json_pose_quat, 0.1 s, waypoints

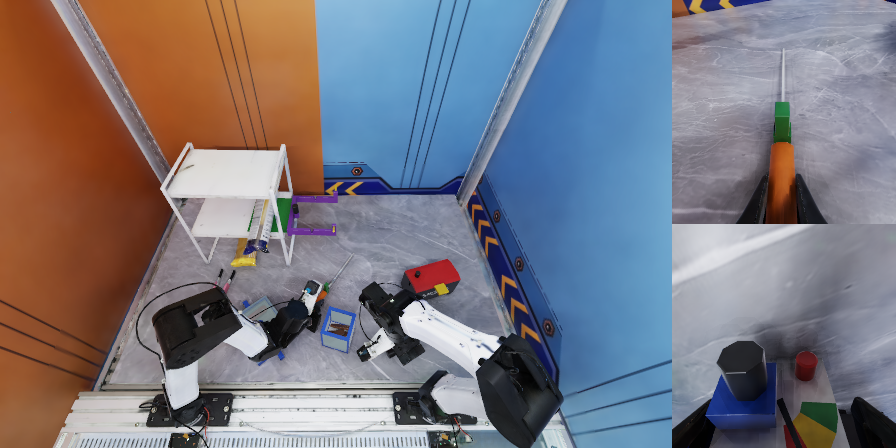R 161 -234 50, 13 -22 -97, 88 47 2, 95. L 287 -6 23, 75 -47 -46, -54 -84 -1, 18. Camera -125 -63 879, 64 0 -76, -1 -100 -1
{"right": {"position": [0.161, -0.234, 0.050], "rotation": [0.115, 0.514, 0.848, -0.059], "gripper": 0.095}, "left": {"position": [0.287, -0.006, 0.023], "rotation": [0.143, 0.819, -0.239, 0.501], "gripper": 0.018}}

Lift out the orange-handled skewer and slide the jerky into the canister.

{"right": {"position": [0.160, -0.239, 0.039], "rotation": [0.108, 0.517, 0.846, -0.067], "gripper": 0.096}, "left": {"position": [0.295, -0.008, 0.015], "rotation": [0.135, 0.817, -0.226, 0.514], "gripper": 0.000}}
